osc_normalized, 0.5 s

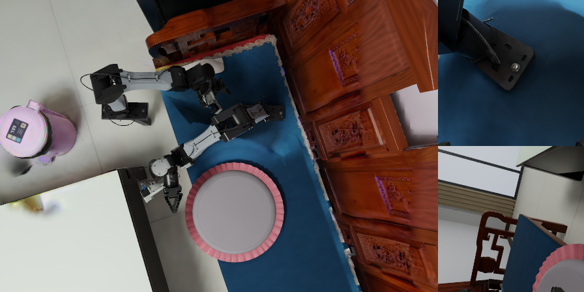R -401 45 215, -99 -10 -9, 6 27 -96, 54. L 41 -129 120, -27 -69 -67, -54 69 -49, 82. Camera -205 -127 1319, 4 0 -100, 2 -100 0

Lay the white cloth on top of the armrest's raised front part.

[0.000, 0.000, 0.000, 0.000, 0.000, 0.000, -0.18, 0.259, 0.103, 0.085, 0.292, 0.094, 0.472, -0.78]
